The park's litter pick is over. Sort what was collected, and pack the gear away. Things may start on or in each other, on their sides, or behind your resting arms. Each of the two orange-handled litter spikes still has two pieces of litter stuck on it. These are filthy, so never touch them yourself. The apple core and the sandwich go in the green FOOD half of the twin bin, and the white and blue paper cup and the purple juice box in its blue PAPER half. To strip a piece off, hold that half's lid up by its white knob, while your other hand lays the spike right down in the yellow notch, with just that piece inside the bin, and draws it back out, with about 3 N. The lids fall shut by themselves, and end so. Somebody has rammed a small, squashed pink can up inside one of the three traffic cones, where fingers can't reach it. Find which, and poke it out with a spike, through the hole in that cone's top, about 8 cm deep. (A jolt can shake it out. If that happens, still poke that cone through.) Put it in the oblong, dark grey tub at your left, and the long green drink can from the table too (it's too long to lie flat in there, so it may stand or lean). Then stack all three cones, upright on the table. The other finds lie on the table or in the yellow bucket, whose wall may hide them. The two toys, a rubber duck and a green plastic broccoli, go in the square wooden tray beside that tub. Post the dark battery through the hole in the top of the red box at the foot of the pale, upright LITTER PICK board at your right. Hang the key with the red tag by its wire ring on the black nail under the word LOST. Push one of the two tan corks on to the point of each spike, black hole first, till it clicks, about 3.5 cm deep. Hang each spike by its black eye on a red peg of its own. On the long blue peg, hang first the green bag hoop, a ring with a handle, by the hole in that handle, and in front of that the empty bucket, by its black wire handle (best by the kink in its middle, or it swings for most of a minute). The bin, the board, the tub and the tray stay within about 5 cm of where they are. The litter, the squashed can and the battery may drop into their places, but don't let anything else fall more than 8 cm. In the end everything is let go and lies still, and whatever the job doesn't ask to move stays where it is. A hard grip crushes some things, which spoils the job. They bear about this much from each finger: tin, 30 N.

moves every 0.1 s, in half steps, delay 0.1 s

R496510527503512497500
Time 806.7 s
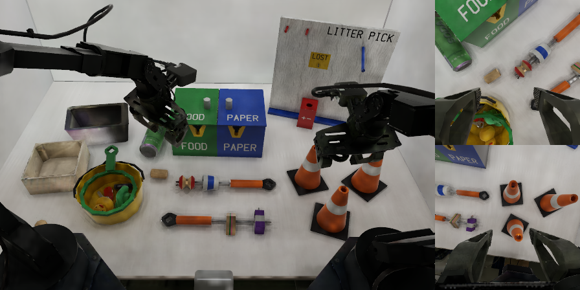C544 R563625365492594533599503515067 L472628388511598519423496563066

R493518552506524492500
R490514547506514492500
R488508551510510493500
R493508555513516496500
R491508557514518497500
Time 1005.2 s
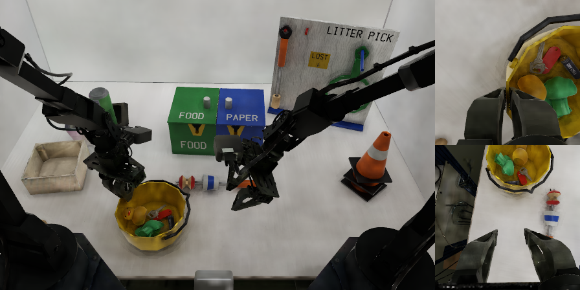C544 R511643359450586490484502599047 L449656365512599488416517552003

L513510516507504499497
L511510514
L511512511
L511510509
L510504507
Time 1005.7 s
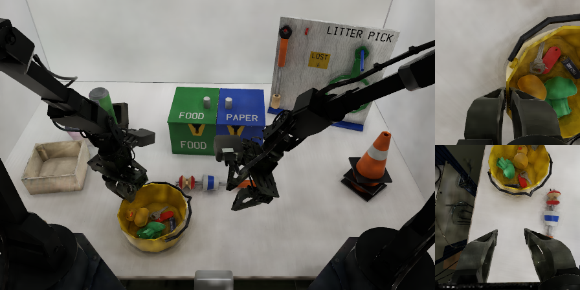C544 R511643359450586490484502599047 L449658366512599489417516553003

L510500504
L511496506501504499527
L510496507501504499527
L508498506501504499520
L510496510
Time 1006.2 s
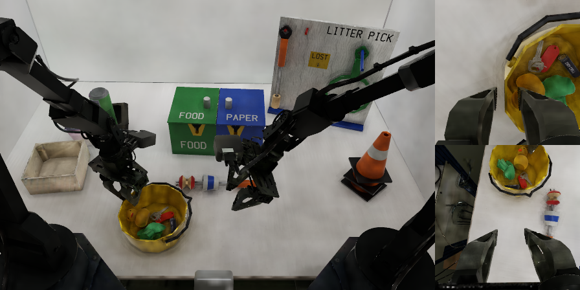C544 R511643359450586490484502599047 L450659365512599489417516553028

L506498509
L504498507
hold
hold
hold
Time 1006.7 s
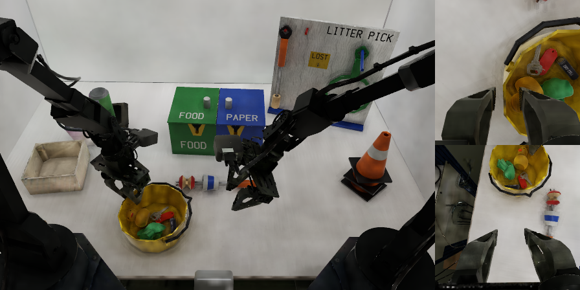C544 R511643359450586490484502599047 L450658366512599490417516554028

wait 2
R511472514500502500500 L494456503
R522440528499506501500 L490412504
R528422543501508501500 L494416503506510503500
R531422545501508499500 L499446499506518506500
R524442533 L501474496506518506500
R514466520 L506486494504526507500
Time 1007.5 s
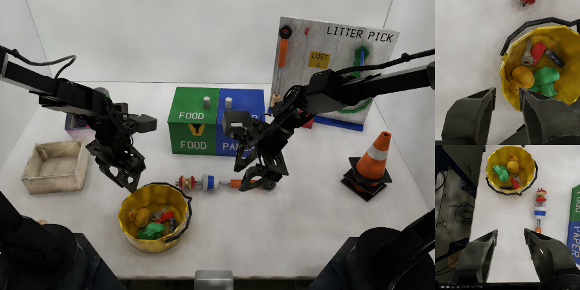C544 R515632364450586490487504599047 L450647366510599490422514561028

R506486511 L507490496506532509500
R501494507 L507496493507540510500
R501494507 L509496494507542510500
R501494507 L507500490504542510537
R501496507 L507502487503542511537
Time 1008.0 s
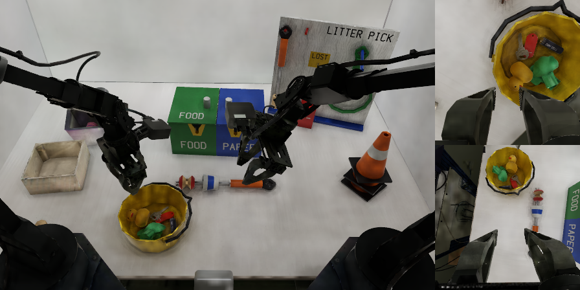C544 R516629365450586490487503599047 L452646365501600492440507580035

R500496506 L507504484501542513524
R499496504 L507506484501542513506
R500498503 L507510482499542513500
L504510482499542513500
L503512480499542513500
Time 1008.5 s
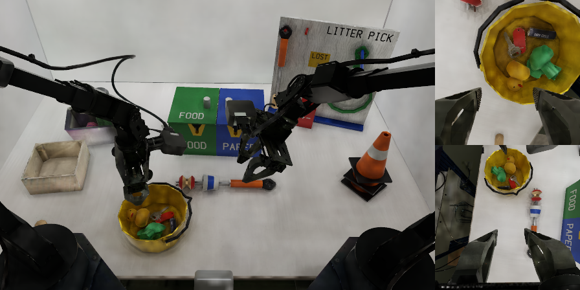C544 R516628366450586491488503599047 L455646363490599496472501596065

L503512480499542513500
L503512480497542514500
L503510480498540516500
L500508483499526510500
L499508484499524510500
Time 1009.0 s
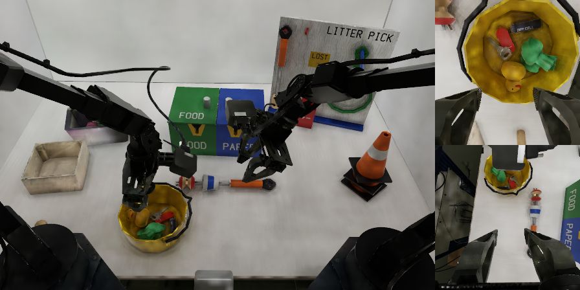C544 R516628366450586491488503599047 L457648360482598501501499600065

L496508487499526510500
L499508484499526510500
L499508484499526510500
L497508486499526510500
L497508486499528510500
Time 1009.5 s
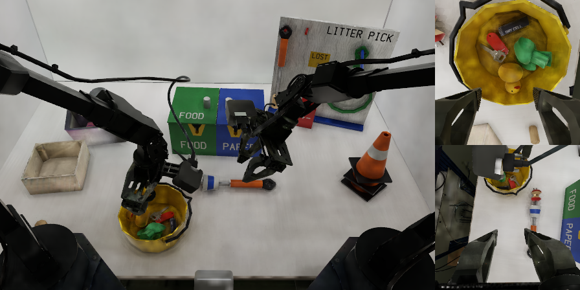C544 R516628366450586492488503599047 L458648359477597505518500598065

L494508489497518508500
L493506493497508506500
L490504493
L492504494
L492502494
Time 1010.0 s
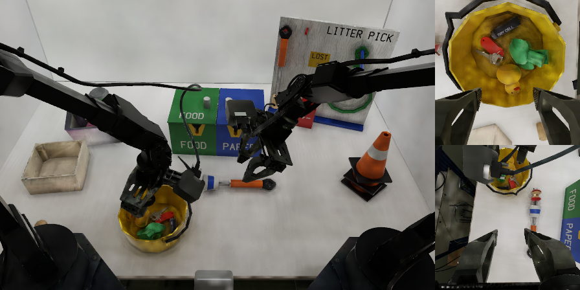C544 R516628366450586492488503599047 L459649358475597506528501596065

L492502494
L492502494
L496502499
L496502499
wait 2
L493524501
L489542503
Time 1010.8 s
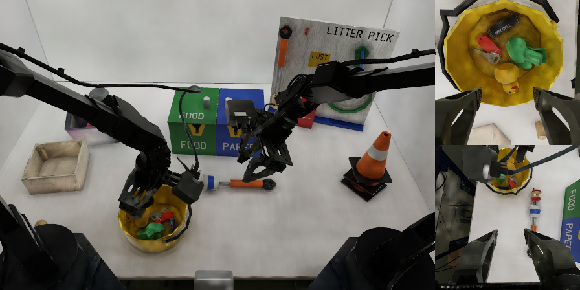C544 R516628366450586492488503599047 L458650357474596506528502596065

L486548506
L489532506
L491526506
L493524504
L491526503
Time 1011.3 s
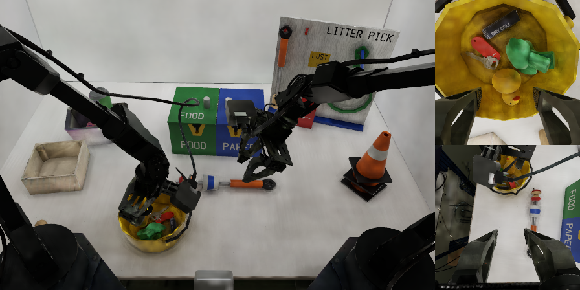C544 R516628366450586492488503599047 L456657358474596506529502596065

L491522503
L491518503
L493514504
L494514503
L493516501
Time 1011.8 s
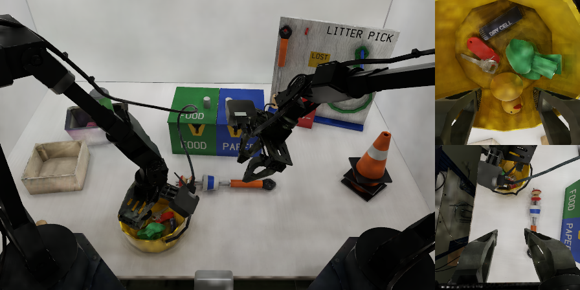C544 R516628366450586492488503599047 L455662358474596506529502596065

L493514501
L496508501
L494504500
L494502500
L496502501
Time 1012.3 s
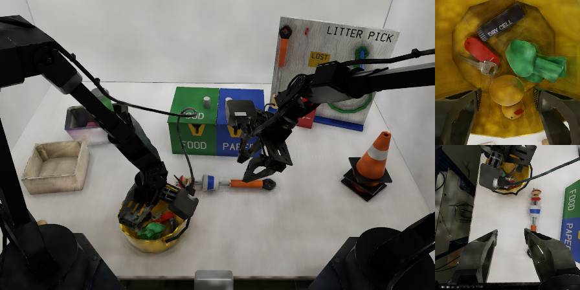C544 R516628366450586492488503599047 L455664358474596506529502596065

L497500500501498499494
L496500499500498500494
L499500501501498499488
L499498501501498499488
L500500500500500500488
L501498501500500500488
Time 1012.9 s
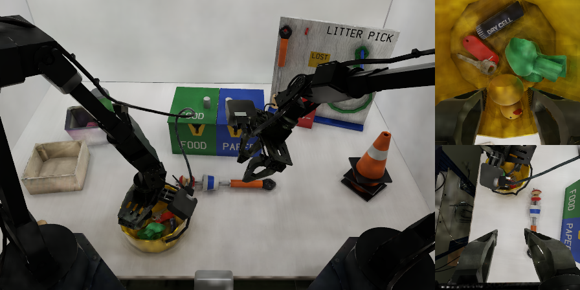C544 R516628366450586492488503599047 L454664358474596506528502596047

L501498501500500500488
L501498501500500500488
L501498501501500499488
L501498501500500500488
L501498501500500500488
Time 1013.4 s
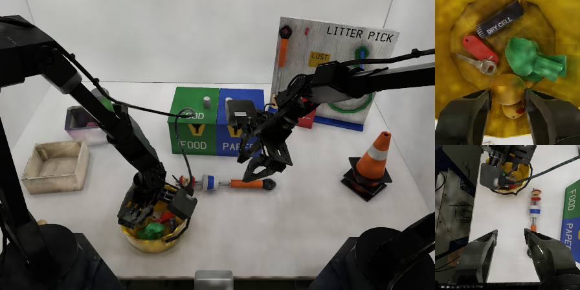C544 R516628366450586491488503599047 L454664358474596506528502596036

L501500501500500500488
L501500501500502500494
L500500500500502500494
L501500501501500499494
L501500501500500500504
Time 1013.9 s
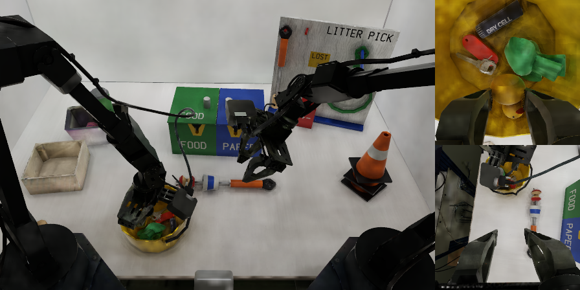C544 R516628366450586491488503599047 L454664358474596506528502596035

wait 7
L501456501
L501412501
L480396514503494497500
L459404524504488496500
L439442535503478497500
L432474539500472500500
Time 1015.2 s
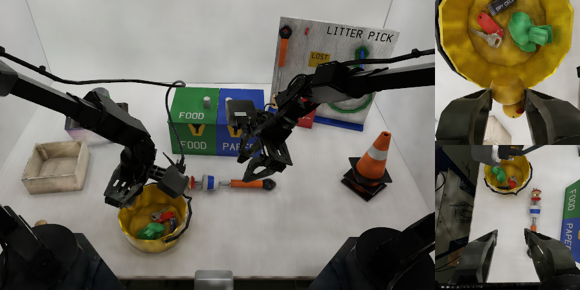C544 R516628366450586491488503599047 L449647361475597506526500597035

L430492541496470501500
L430498541496472501500
L429502539496474501500
L430502541496474501500
L429502542497476500500
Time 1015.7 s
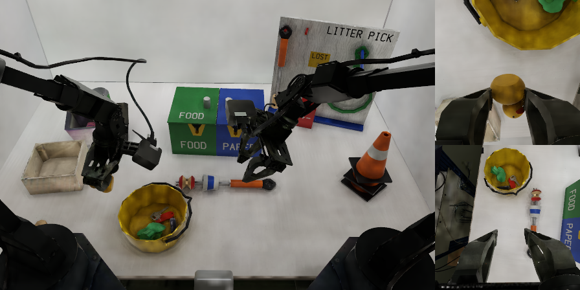C544 R516628366450586491488503599047 L434645369474596500505502600035

L426502542497478500500
L429502542497478500500
L430502543497480500500
L429502542497482500500
L429502542499484499500
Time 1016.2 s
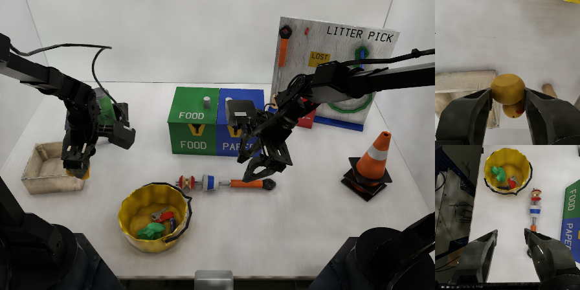C544 R516628366450586491488503599047 L418644378474596494489503599035

L428502543500486500500
L428502543500488500500
L429502545500490500500
L428504543501492499500
L426502545503494500500
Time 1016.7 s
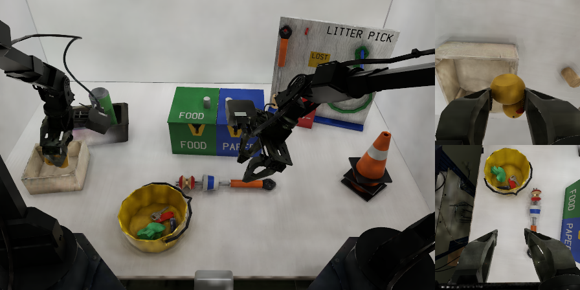C544 R516628366450586492488503599047 L402644387475596491480504598035

L428504543501494501500
L438526539504494501500
L452548531
L467544524
L484542515
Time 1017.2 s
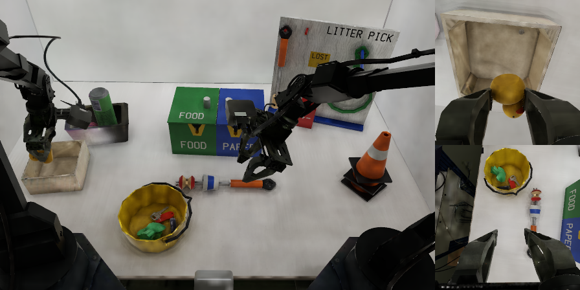C544 R516628366450586492488503599047 L389649394475597492476502597035

L494542508
L499542507
L499536504
L500532500
L501522499
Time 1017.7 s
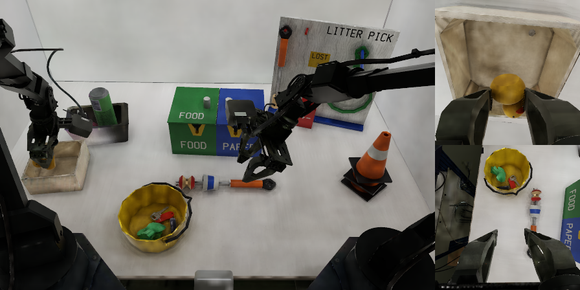C544 R516628366450586492488503599047 L387657396475597493477501597035

L503520497
L501518496
L503520494
L503520494
L503522494
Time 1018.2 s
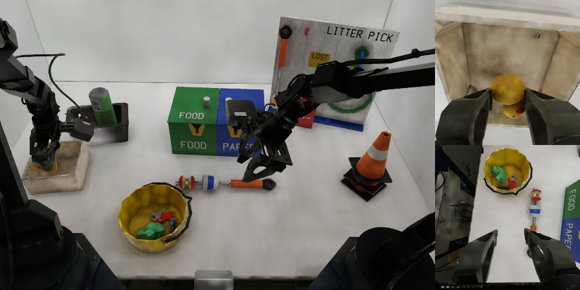C544 R516628366450586492488503599047 L387661397475597493477501597035

L503518494
L503512494
L503506494
L503506497500498500514
L503506494500498500512
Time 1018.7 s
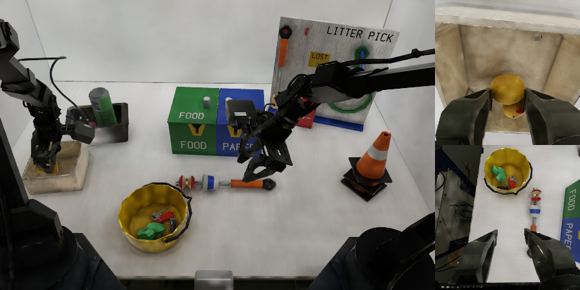C544 R516628366450586492488503599047 L387663397475597493477501597037

L503504494500500500507
L503502497
hold
hold
hold
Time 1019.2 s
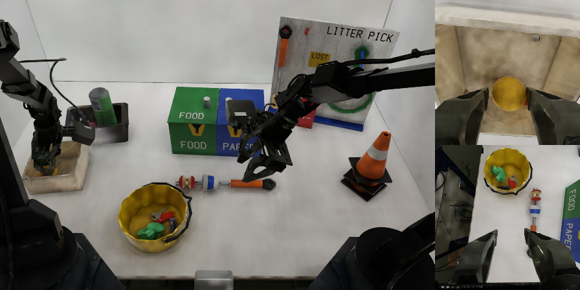C544 R516628366450586492488503599047 L387663396475597493477501597046

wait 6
L513458501
L521414504
L530392510500496500500
L531396512500492500500
L544430496499490499500
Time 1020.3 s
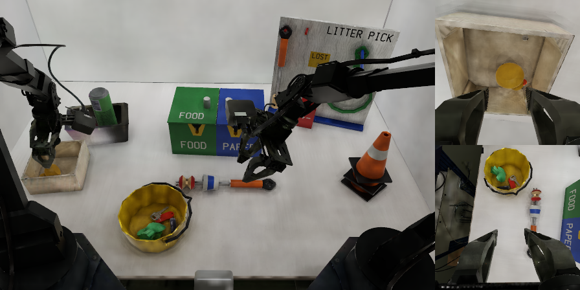C544 R516628366450586492488503599047 L391652395475596490475503597046

L560462481500486497500
L568482469500486497500
L572490462499486499500
L572492459499486499500
L572492459497488497500
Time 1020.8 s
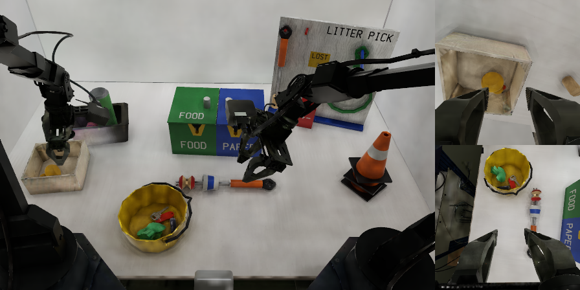C544 R516628366450586492488503599047 L406646388478596485463506593046

L572492459497488497520
L572494457497486497520
L572494457497486497512
L572496457497486497500
L572496457497486497500
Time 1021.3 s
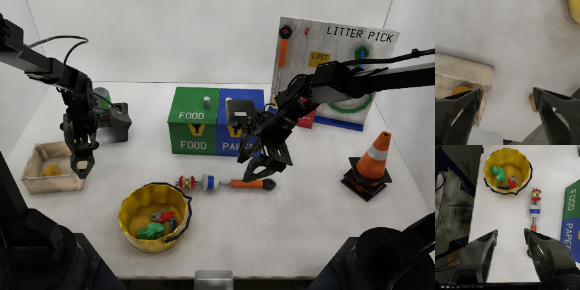C544 R516628366450586492488503599047 L420646379481596481453509588065

L571496458497486497500
L572496457497486497500
L572496457496486496500
L571498455496486496500
L572498454494484497500
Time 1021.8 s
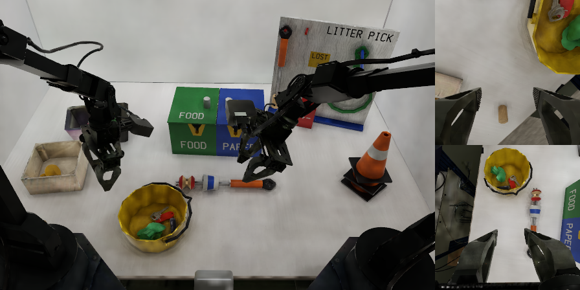C544 R516628366450586492488503599047 L435645370485596476443512581065

L574498452494486497500
L574498455494488497500
L572498454496486496500
L570498457497486497500
L564498462497488497500
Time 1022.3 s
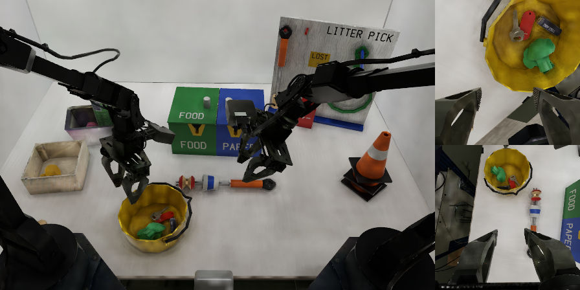C544 R516628366450586492488503599047 L451645360490595471434515573065

L548498469497492497500
L534510480497492497500
L524520485497492497500
L518526487499494499500
L517524489497496500500
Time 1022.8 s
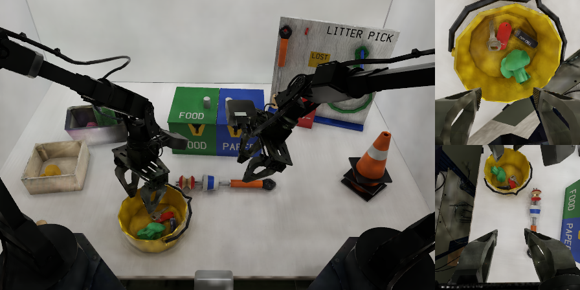C544 R516628366450586492488503599047 L460647355494595470429517568065

L513520490
L510518490497496500500
L509516492
L509516492
L510516493497498500500
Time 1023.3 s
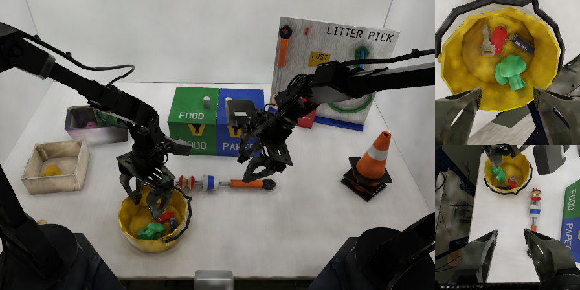C544 R516628366450586492488503599047 L462650353495595469427517566065

L507514493
L504510496
L503506497
L501504496
L503502497
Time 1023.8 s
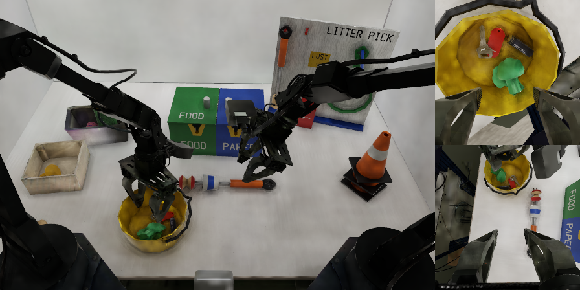C544 R516628366450586492488503599047 L463652353495595468426518565065

hold
hold
hold
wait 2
L500506500
L500510497
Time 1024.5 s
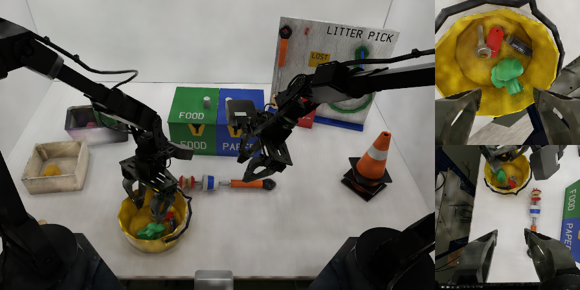C544 R516628366450586492488503599047 L463652352495594468426518565065

L500514497
L499516493
L497516494
L497514491
L499514493
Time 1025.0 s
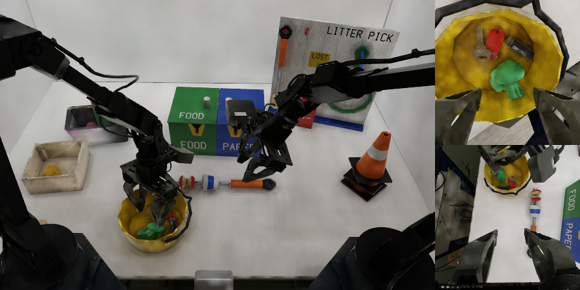C544 R516628366450586492488503599047 L463655352495595468426518565065

L499516493
L499514496
L497514494
L497516494
L496516493
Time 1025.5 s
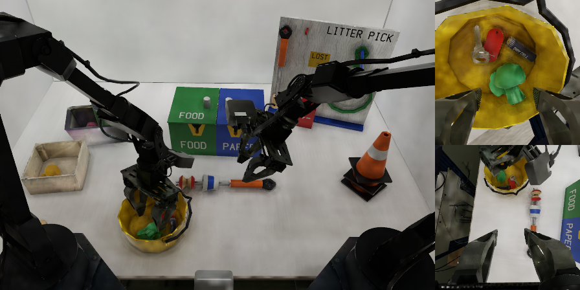C544 R516628366450586492488503599047 L463658351495595468426518564065

L496516493
L497514491
L499514493
L499516493
L496516493
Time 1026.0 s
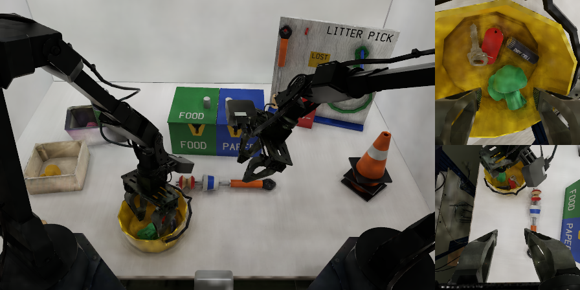C544 R516628366450586492488503599047 L463661350495595468426518564065

L496514493
L496514493
L497514494
L497514494
L497512494
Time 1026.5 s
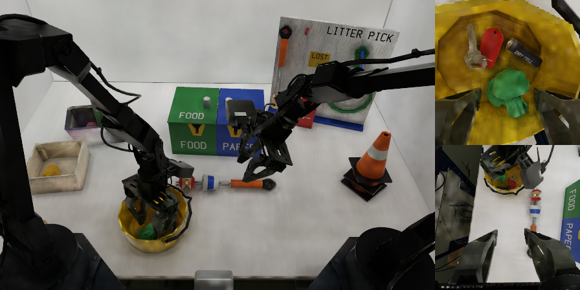C544 R516628366450586492488503599047 L463664349495595468426518564065

L497512494
L497512494
L499512496
L499512496
L497512494
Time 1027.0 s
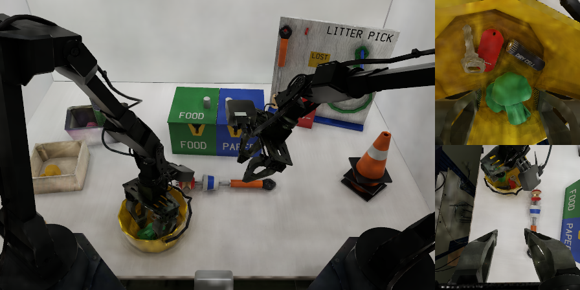C544 R516628366450586492488503599047 L463667349495595468425518564065

L500500500500500500500
L500500500
L499500499
L499498499
L499496499
L499494499
L500494500
L499496501500500500495
L499496501500500500495
L500496500500500500490
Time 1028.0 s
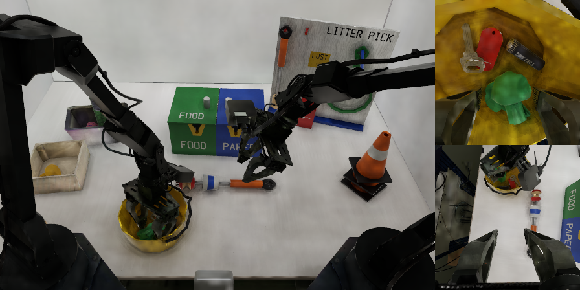C544 R516628366450586492488503599047 L463667348495594467425518564063

L501496501501500499490
L500496500501500499490
L500496503501500499490
L499498501500500500495
L500500500500502500495
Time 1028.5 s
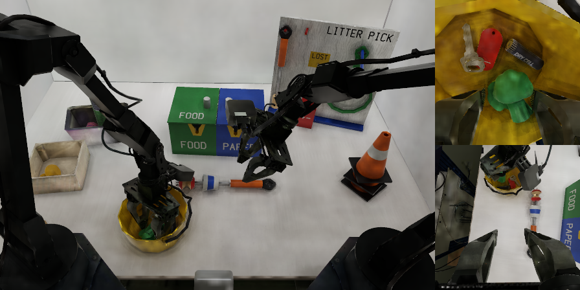C544 R516628366450586492488503599047 L463666349495595468425518564055

L500500500500502500495
L500500500500500500505
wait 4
L500454500
L499410501
L487396510500494500500
L473404518500486500500
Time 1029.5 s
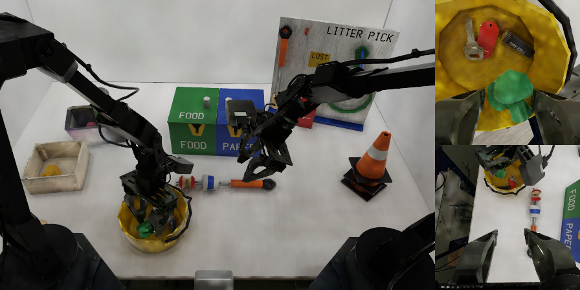C544 R516628366450586492488503599047 L462657348495594467426518565055

L454436539501472499500
L442460552503462500500
L457482542503470500500
L456486544503470500500
L450488549501466499500
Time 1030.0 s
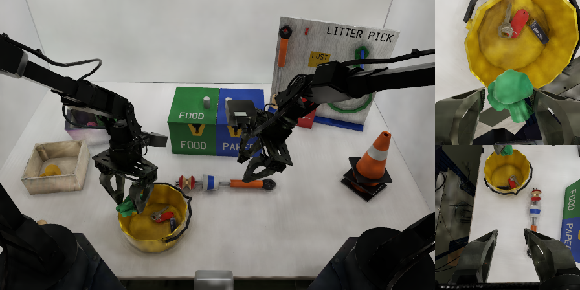C544 R516628366450586492488503599047 L453646354501594466415518549055

L456490544501470499500
L452490548503468500500
L446490551501468499500
L454492545501472499500
L449494545500470500500
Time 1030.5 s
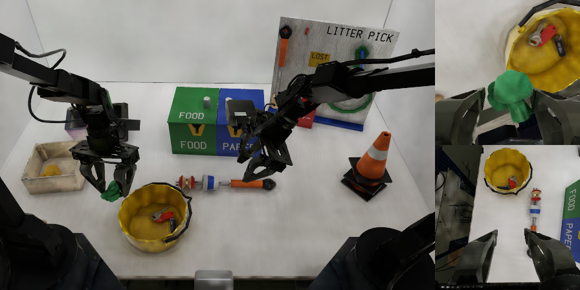C544 R516628366450586492488503599047 L441644363510594468405518526055

L445494549500468500500
L452496542500472500500
L446496545500466500500
L445496549500462500500
L433496555500454500500
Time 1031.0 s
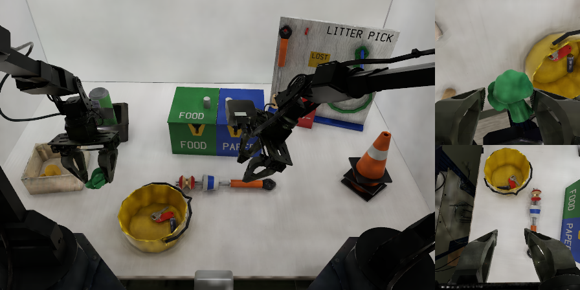C544 R516628366450586492488503599047 L433643369515594470402518508055

L430496558501454501500
L427498557500454500500
L427500557500454500500
L449500542500468500500
L449498542501470501500
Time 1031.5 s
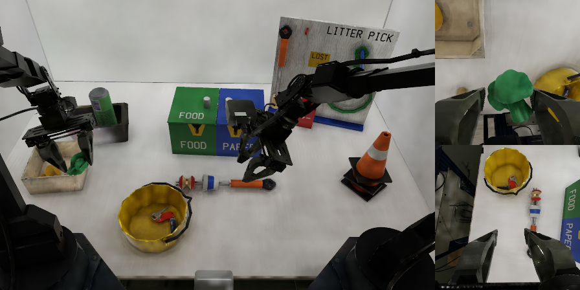C544 R516628366450586492488503599047 L419642380524594476405518476055

L442500549503468500500
L445500546503472500500
L437504545500468500500
L433506552500466500500
L437504548501470499500
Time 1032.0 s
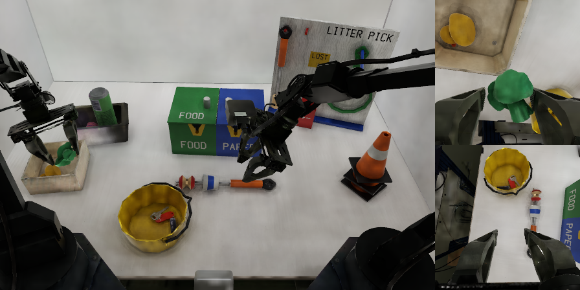C544 R516628366450586492488503599047 L408643388528594481412517457055

L449524536503478500500
L460542531504484501500
L473536524506490503500
L481536518504492501500
L487538513504496501500
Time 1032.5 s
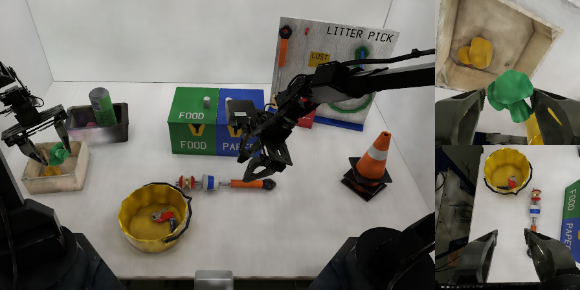C544 R516628366450586492488503599047 L401649393530594485418518446055

L490542510
L489536508
L490532504
L491520503
L493518501
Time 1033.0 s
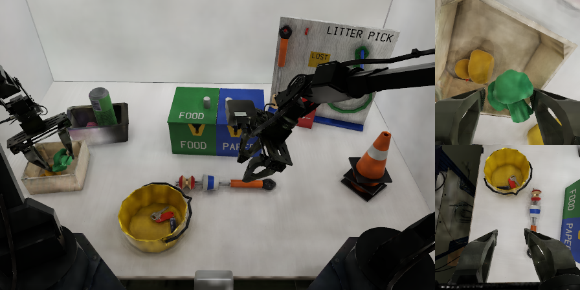C544 R516628366450586492488503599047 L400656394530594486418518446055

L494516500
L494518500
L494520500
L494520500
L494520500
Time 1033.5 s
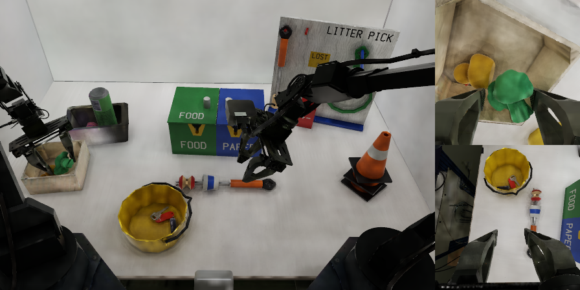C544 R516628366450586492488503599047 L401659394530594486418518445055

L493514501
L493510501
L490508501501498501514
L493506501501498501511
L493506501501498501508
